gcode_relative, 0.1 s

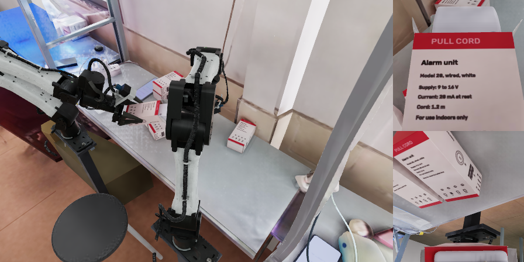R 272 -39 175, -22 51 -83, -77 -62 -18, 63. L 187 77 142, 63 -67 -40, -77 -61 -19, 65. Camera -179 -510 750, 51 45 -73, 66 -75 0

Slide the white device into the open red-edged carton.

T1 G91 G1 X0.9 Y0.1 Z-0.7 A2.2 B1.7 C0.5 S21.5
T2 G91 G1 X0.0 Y0.0 Z0.0 A0.0 B0.0 C0.0 S62.4
